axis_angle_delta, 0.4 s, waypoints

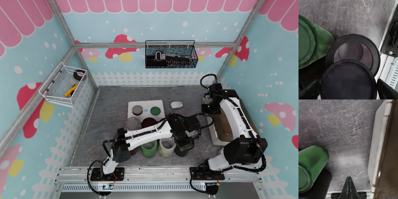R 298 -314 203, 16 -1 -99, -4 -100 1, 0. L 148 -144 175, 11 -31 -94, -95 -32 0, 88. Camera -115 47 878, 63 0 -78, -1 -100 0

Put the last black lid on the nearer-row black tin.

right position: 0.0 0.0 0.0
left position: -0.1 -2.6 0.6; rotation: -0.85 -0.32 -0.43 3.1; gripper: 8.6
